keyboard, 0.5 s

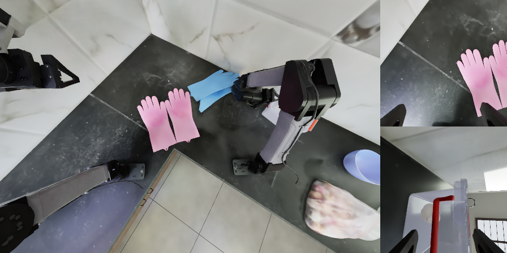R 442 495 290, 98 20 -1, 20 -97 -15, 69. L -360 248 203, -2 88 47, 100 -2 7, 92. Camera 566, 2 96 28, 100 -2 0

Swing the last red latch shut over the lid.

R> d2 f1
